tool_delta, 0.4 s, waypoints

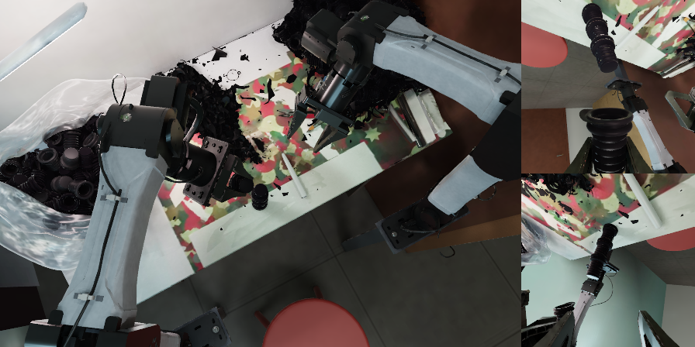R 85 618 255, -45 71 -54, 89 32 -33, 58. L -30 577 156, 66 75 -7, 38 -25 89, 28. Camera 798, 0 96 29, 100 0 0

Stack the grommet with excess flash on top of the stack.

R500500500500500500499 L499511538491460462496
